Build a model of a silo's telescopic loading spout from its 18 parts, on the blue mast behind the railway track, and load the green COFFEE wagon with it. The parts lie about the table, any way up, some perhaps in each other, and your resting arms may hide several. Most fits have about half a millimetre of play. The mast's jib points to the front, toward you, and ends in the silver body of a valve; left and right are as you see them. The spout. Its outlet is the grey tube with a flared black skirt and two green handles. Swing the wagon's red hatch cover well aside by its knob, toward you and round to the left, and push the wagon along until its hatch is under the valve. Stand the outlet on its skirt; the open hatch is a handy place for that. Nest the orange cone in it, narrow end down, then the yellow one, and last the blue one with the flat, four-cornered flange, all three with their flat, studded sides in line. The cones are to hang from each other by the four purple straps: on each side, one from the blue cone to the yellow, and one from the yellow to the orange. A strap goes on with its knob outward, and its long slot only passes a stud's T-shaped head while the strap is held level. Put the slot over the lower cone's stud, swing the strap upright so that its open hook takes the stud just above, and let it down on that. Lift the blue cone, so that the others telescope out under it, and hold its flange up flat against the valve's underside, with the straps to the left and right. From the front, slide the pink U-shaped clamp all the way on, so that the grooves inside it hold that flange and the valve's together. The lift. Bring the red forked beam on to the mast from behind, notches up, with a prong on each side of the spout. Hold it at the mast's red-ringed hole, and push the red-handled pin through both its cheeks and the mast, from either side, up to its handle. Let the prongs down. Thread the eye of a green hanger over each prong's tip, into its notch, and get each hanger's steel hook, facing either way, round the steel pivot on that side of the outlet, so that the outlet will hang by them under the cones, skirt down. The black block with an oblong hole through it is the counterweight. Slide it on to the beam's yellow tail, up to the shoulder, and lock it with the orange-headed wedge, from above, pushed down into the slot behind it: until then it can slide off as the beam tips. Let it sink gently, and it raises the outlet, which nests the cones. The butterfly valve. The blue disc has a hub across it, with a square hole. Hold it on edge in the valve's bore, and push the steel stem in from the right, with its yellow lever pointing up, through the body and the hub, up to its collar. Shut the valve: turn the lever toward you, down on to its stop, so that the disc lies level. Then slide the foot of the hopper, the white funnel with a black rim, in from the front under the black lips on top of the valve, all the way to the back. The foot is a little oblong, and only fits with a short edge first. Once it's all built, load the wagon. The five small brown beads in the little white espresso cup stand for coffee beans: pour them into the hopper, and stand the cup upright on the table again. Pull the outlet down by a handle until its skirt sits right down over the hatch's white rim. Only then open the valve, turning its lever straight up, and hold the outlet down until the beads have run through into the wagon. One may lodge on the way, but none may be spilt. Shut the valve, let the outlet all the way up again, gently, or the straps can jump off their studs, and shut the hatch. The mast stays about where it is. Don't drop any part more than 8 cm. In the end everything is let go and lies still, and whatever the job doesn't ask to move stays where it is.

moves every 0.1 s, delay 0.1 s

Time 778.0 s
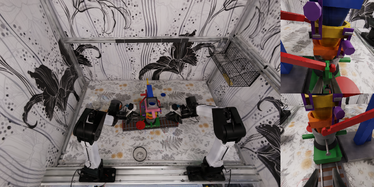C551 R542700367408539501503506600025 L501695368598521505507491401012

R500483505507499502500
R500484505507499502500
R500486505506499502500
R500491504504500501500
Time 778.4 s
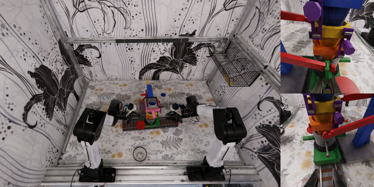C551 R542697368407538502503502600025 L501695368598521505507491401012

R500497501
R500500500
hold
hold
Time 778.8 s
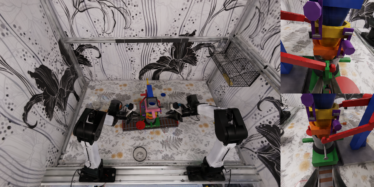C551 R542696369407537503502499600025 L501695368598521505507491401012

hold
R510503495494505498500
R521505490488511496500
R530508484482515494500
R533513480478518492500
R531517479476518491500
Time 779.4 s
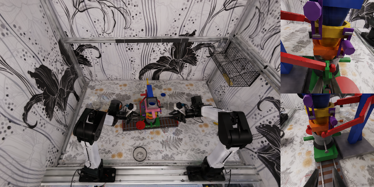C551 R549694367408538509512506599025 L501695368598521505507491401012

R530520477474518491500
R530520477474519492500
R530521477474519492500
R529521476474520493500
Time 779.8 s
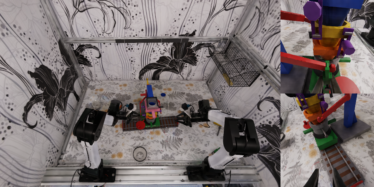C551 R558696362413546518531523592025 L501695368598521505507491401012

R528520476474520493500
R528520476474520493500
R528520476475520493500
R527521477475520494500
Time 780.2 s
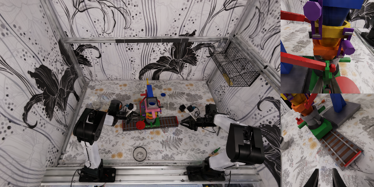C551 R567699356419554525550538578025 L501695368598521505507491401012

R526521475474521494500
R525521476475521494500
R525520476475521494500
R526519477475521495500
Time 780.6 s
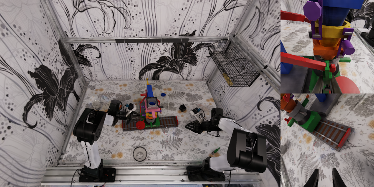C551 R575702351428562530566549557025 L501695368598521505507491401012

R526519477475521495500
R525519476475521495500
R524518475475521495500
R524517474475521495500
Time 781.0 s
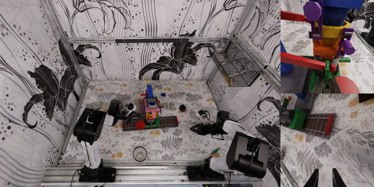C551 R583704347437570533577555532025 L501695368598521505507491401012

R524517474475522495500
R524516474476522495500
R524515474476522495500
R524515474476522494500
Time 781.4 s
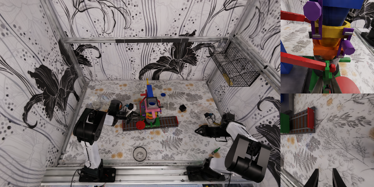C551 R591706343447578533583555504025 L501695368598521505507491401012

R524514474476522494500
R525512474476522494505
R526510475476522494505
R526508475477522493500
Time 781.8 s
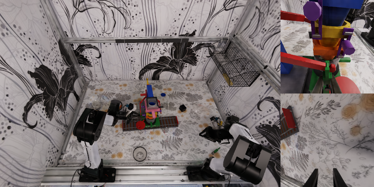C551 R598708338457585529583550476028 L501695368598521505507491401012

R527506477478521492500
R527505476478521492500
R528504475478522491500
R528503474477522491500
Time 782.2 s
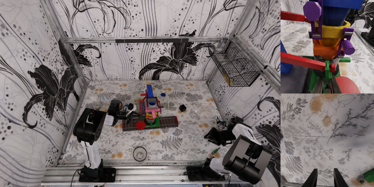C551 R605709333467592522578540451029 L501695368598521505507491401012

R527504473477522491500
R525503473478521491500
R522504474479519492500
R518504475481516493500
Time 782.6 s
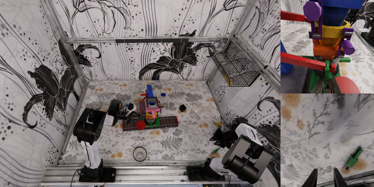C551 R612709328478597513568525431029 L501695368598521505507491401012

R515505478483513494500
R513505480485511495500
R511505481486509496500
R511504483487508496500
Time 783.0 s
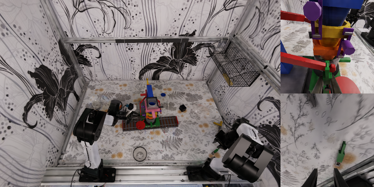C551 R615709324483598506559515420029 L501695368598521505507491401012

R510504483488507496500
R510504483488507495500
R508503485490505496500
R506503487491504497500
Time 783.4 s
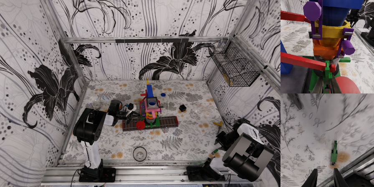C551 R617710322486599502553509416029 L501695368598521505507491401012

R504503489492502498500
R503503490493501499500
R503502490493501499500
R503503490493501499500
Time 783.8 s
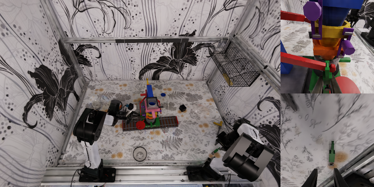C551 R618710321487599500552507415029 L501695368598521505507491401012

R502502492494500499500
R502501495496500499500
R501500497
hold
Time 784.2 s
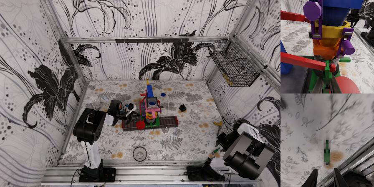C551 R618711319488599495551502414029 L501695368598521505507491401012

hold
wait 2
R499508501
R499514500
R498519500
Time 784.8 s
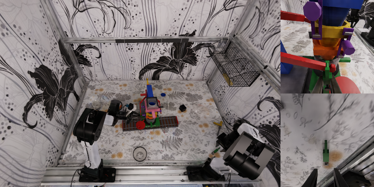C551 R619711319488599494551501414029 L501695368598521505507491401012

R497521498
R498516499
R499514500
R499513500
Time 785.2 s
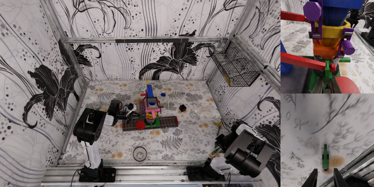C551 R618715319488599494551501414029 L501695368598521505507491401012

R497515499
R496515498
R497515498
R497513499
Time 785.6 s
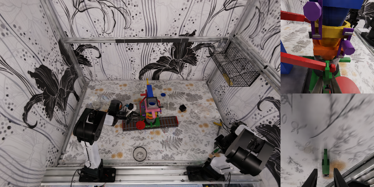C551 R618718319488599494551501414029 L501695368598521505507491401012

R497510499
R497507499
R497506498
R496506498
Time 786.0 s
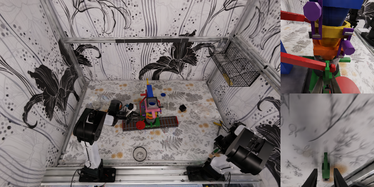C551 R619719319489599495551501414029 L501695368598521505507491401012

R496506497
R496504498
R498502500
hold
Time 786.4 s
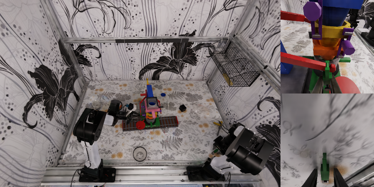C551 R618721318488599494551501414029 L501695368598521505507491401012

hold
hold
hold
hold
R499500499500500501470
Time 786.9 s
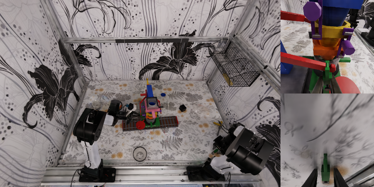C551 R618721318489599495551501414029 L501695368598521505507491401012

R499500499500500501470
R499500499500500501488
R500500499499500500489
R500500499499500500489
hold
R499492499
R499484499
R499470499
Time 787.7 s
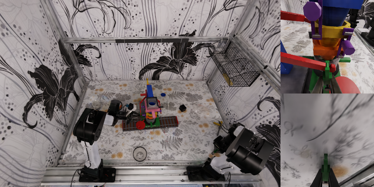C551 R617721318488599494551501414011 L501695368598521505507491401012

R502457502
R503463504
R500477501
R497490497
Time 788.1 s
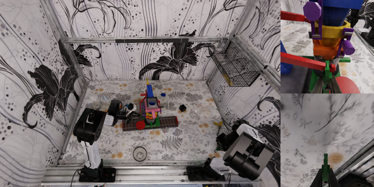C551 R618712319489599495551501414012 L501695368598521505507491401012

R498494498
R500494501
R502494502
R502495503
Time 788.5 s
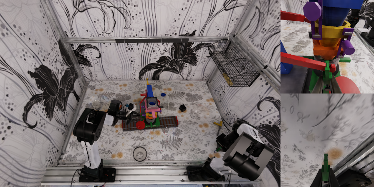C551 R617711317487599493551501414012 L501695368598521505507491401012

R503495503
R502497503
R501498502
hold
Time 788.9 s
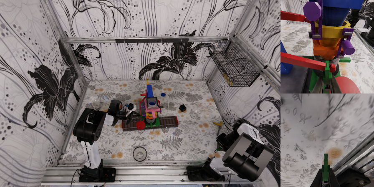C551 R617710318488599494551501414011 L501695368598521505507491401012

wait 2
R493491511505495504490
R486483521509489508490
R479483528513484511490
R473488529514481514490
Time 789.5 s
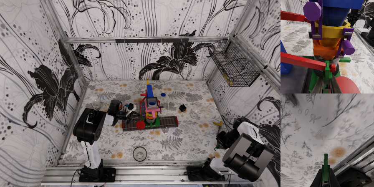C551 R616707322486599498555506417011 L501695368598521505507491401012

R468496527514480516490
R467499528515480517490
R467501529516480517490
R469502531517481516490
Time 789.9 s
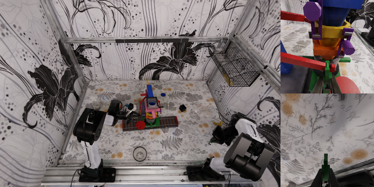C551 R608704330472596507567524430011 L501695368598521505507491401012

R469503532519481516490
R469503531520481516490
R468504530520481516490
R467504528520481516490
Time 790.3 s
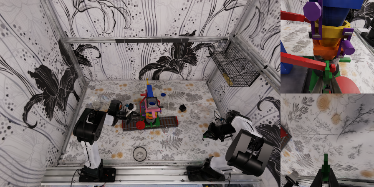C551 R599704338457589515574544449011 L501695368598521505507491401012

R466505525521482516490
R466505523521482517490
R466504520521482516490
R466502520522482516490
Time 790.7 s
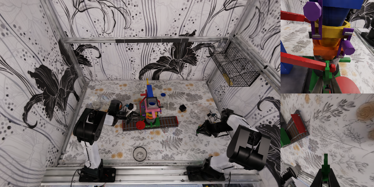C551 R590705345443579521574561471011 L501695368598521505507491401012

R466501518522482516490
R466500517523482516490
R467499515523483515490
R467498513524483514490
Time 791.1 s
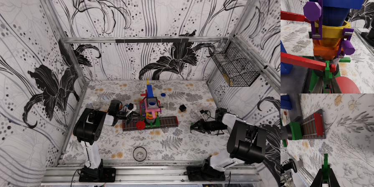C551 R581705350430567523569573496011 L501695368598521505507491401012

R467497512524483514490
R467496511524483514490
R468495509524483514490
R468494507524483513490
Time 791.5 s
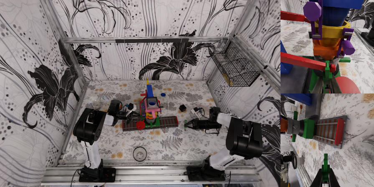C551 R572704354420555522559577523011 L501695368598521505507491401012

R469493506525483513490
R468493504524483513490
R468493503524483513490
R468492502524483513490
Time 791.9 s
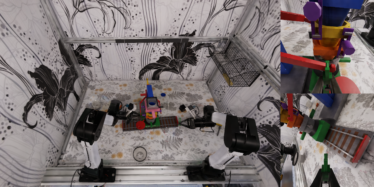C551 R563702357412544518547574548011 L501695368598521505507491401012

R468491502524483513490
R468489502524483513490
R467488502525483513490
R467486503525483513490
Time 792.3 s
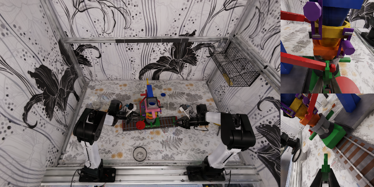C551 R553700357406533509530566569011 L501695368598521505507491401012

R467485504525484513490
R469486505523485513490
R475488504519488512490
R480491505515490511490
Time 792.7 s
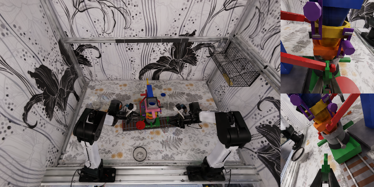C551 R542697357403524499513552584011 L501695368598521505507491401012

R484492505512492509490
R485494505509493508490
R487495503507494507490
R489496502506495507490
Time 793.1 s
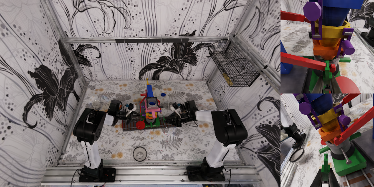C551 R537695359402520494504543590011 L501695368598521505507491401012

R491497502505495507490
R491497502504495507490
R491498502504495506490
R493498501503496505490
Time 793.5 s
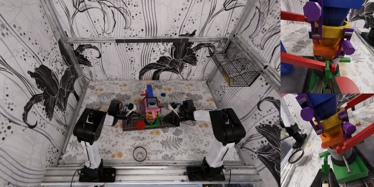C551 R534694360402518492499540592011 L501695368598521505507491401012

R496499501503497505490
R498500500501498505490
R499501500501498504490
R499502498500498504490
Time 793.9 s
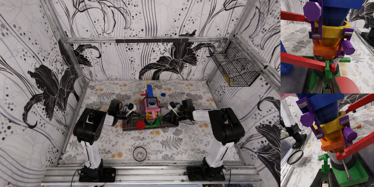C551 R533693360402516491498537593011 L501695368598521505507491401012

R500503497500498503490
R500503497500498503490
R500502497
R500501497
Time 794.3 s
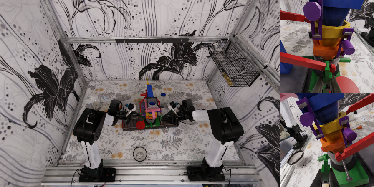C551 R533694360402514490496537593011 L501695368598521505507491401012

R500501498
R501502498
R501502499
R500501499
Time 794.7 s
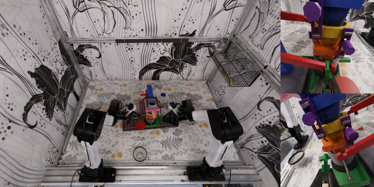C551 R533694360401513489494537593011 L501695368598521505507491401012

hold
R500501501
R500499503
R499499504
R499498506
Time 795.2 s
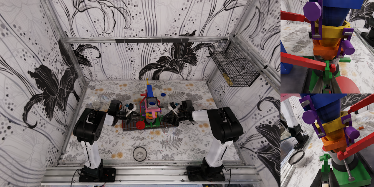C551 R533694360401513489495537593011 L501695368598521505507491401012

R499497507
R499495509
R499495509
R499495508
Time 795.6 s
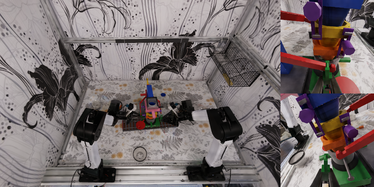C551 R533694360401513489495538592011 L501695368598521505507491401012

R499496507
R499496507
R499495507
R500496506
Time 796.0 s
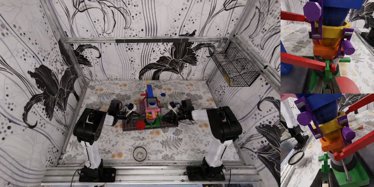C551 R532694361401513489495538592011 L501695368598521505507491401012

R500498503
hold
hold
hold
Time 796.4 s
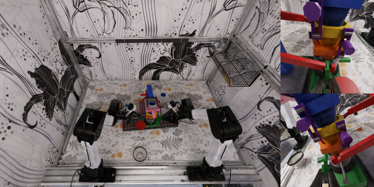C551 R532693362401513489494537593011 L501695368598521505507491401012

R500500502
R500499504
R500499505
R500499505
R501499505
R501499505
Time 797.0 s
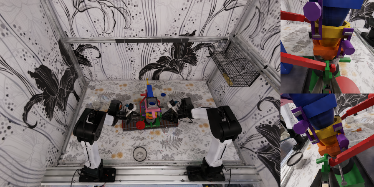C551 R532692363401513489494537593011 L501695368598521505507491401012

R501499505
R500499505
R500499505
R500498506
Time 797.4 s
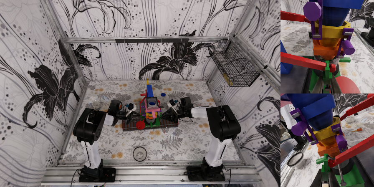C551 R532692364402512488494539592011 L501695368598521505507491401012

R500498506
R500498507
R500499507
R500499507
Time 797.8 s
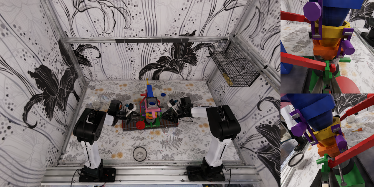C551 R532692364402512487493539592011 L501695368598521505507491401012

R500499506503501499490
R500499506503501499490
R500499506503501499490
R500500505
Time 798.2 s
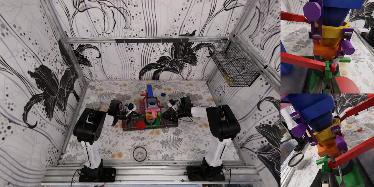C551 R532692364402512487493539592011 L501695368598521505507491401012

R501502503
R500501503
R500501503
R500501503
R500501503
R500501503
R500501503
R500501502
R500500502
R500500502
R500500502
R500500502
R500500502
R500500502
R501501500
R501502498
R501502496
R501503494
R501504492
R501504490
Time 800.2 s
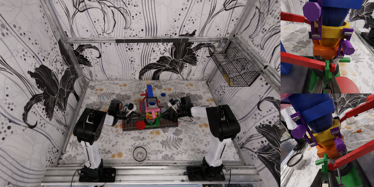C551 R532692365401512488493536593011 L501695368598521505506491401012

R502505487
R502505485496501498490
R502505483495501498490
R502504482494500498490
